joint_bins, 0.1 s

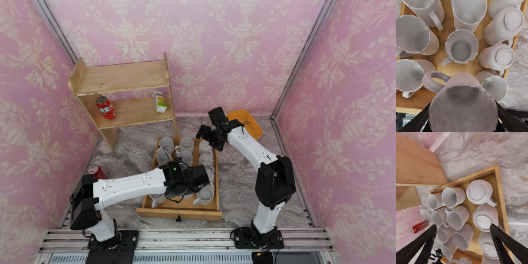R joints 25 102 89 -46 -11 48, 393 -91 186, 37 39 -85, -25 -83 -49, 94. L joints -68 98 82 -66 -18 -77, 173 7 151, 34 -1 -94, 16 -98 7, 77. Camera -125 -55 890, 63 0 -77, 0 -100 -1

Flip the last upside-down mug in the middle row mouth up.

128 128 128 128 128 128 255 128 128 128 128 128 128 167
